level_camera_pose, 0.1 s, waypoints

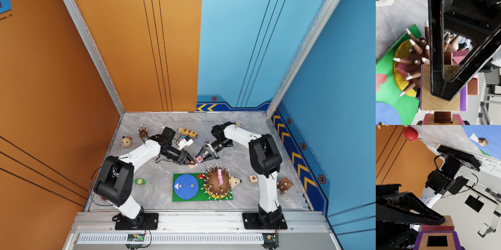R 55 723 381, -82 28 -49, 56 53 -63, 31. L 18 720 356, 86 46 -22, 36 -85 -39, 31. Camera 884, 0 76 65, 100 1 0
R514681345418528451556553437031 L505680339586546478536415461031

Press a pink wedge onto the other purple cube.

R513681344418528450557553437000 L505680339586545477534415461000
